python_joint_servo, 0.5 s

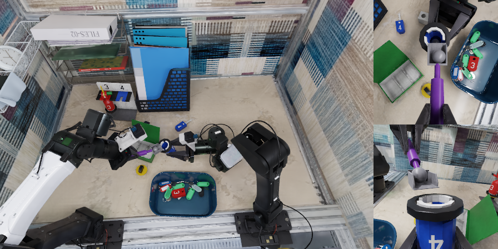R joints 33 110 33 78 -57 -6, 253 24 137, 0 100 0, 99 0 12, 40. L joints -27 61 64 -62 21 33, 199 138 216, 24 -54 -81, -91 -42 1, 16. Camera -148 -19 889, 56 -3 -83, -6 -100 0
right.servo_j([0.568, 1.920, 0.582, 1.361, -0.992, -0.109])
right.gripper.move(0.040)
left.servo_j([-0.468, 1.063, 1.110, -1.089, 0.365, 0.571])
left.gripper.move(0.016)

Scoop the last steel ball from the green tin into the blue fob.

right.gripper.move(0.000)
left.servo_j([-0.479, 1.080, 1.135, -1.106, 0.341, 0.562])
left.gripper.move(0.000)
